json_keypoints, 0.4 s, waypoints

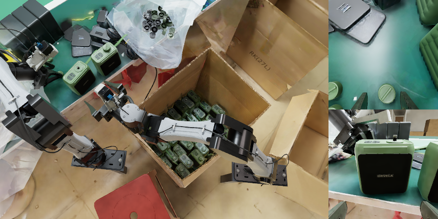R 191 301 785, 55 84 -1, 84 -55 1, 92. L 255 460 793, 48 -42 -77, -69 -72 -4, 42. Camera -99 47 1487, 34 3 -94, 9 -100 0
{"right": {"points": [125.1, 200.5, 786.1, 143.9, 331.6, 784.5, 237.8, 270.1, 785.3]}, "left": {"points": [197.2, 510.5, 884.8, 233.6, 437.4, 791.6, 276.5, 482.2, 793.8]}}

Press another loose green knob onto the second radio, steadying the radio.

{"right": {"points": [131.6, 207.3, 785.6, 149.7, 338.5, 785.9, 243.9, 277.5, 787.8]}, "left": {"points": [198.2, 510.8, 879.9, 236.2, 433.5, 790.8, 278.1, 479.0, 790.7]}}
